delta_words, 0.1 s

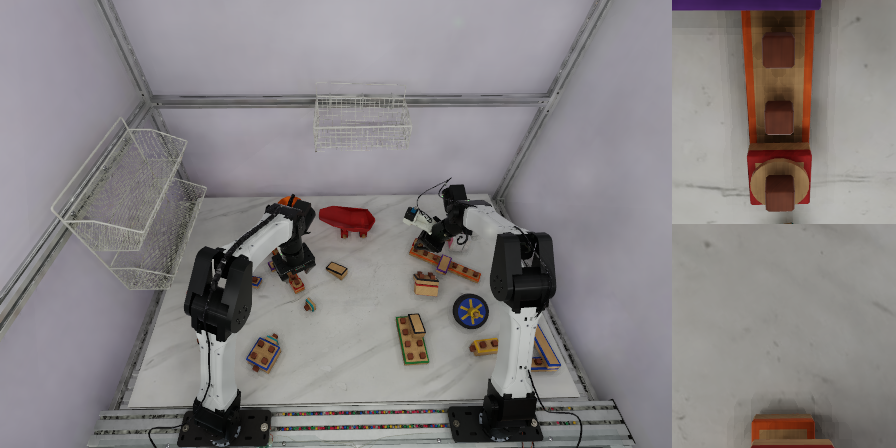R 268 824 622, -42 87 25, 48 -2 87, 31. L -111 801 489, 0 100 0, 86 0 51, 55. Camera 878, 0 76 65, 100 0 0

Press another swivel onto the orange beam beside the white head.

R left 2 down 9 near 3 tipnear 1 tipleft 1 close 31 L right 0 tipaway 0 close 1
